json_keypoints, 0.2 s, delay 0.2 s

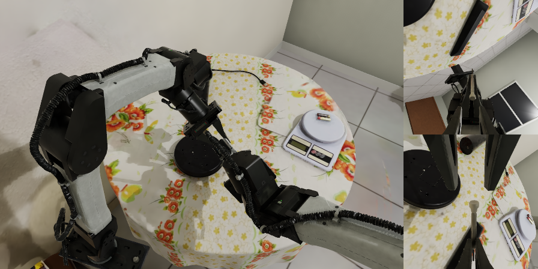R 259 -20 139, 79 24 -56, 57 -62 54, 5. L 279 42 185, -20 -73 -66, 57 -63 52, 22. Camera -113 -15 712, 60 17 -78, 27 -96 0
{"right": {"points": [163.7, -48.8, 206.1, 251.8, -12.1, 132.3, 265.8, -27.4, 145.5]}, "left": {"points": [303.0, 129.5, 263.7, 290.9, 29.0, 195.8, 267.0, 55.5, 173.8]}}

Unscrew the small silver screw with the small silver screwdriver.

{"right": {"points": [163.7, -48.8, 206.1, 253.1, -13.5, 133.5, 264.5, -25.9, 144.3]}, "left": {"points": [304.2, 129.4, 265.3, 292.4, 27.8, 199.2, 268.8, 53.9, 176.5]}}
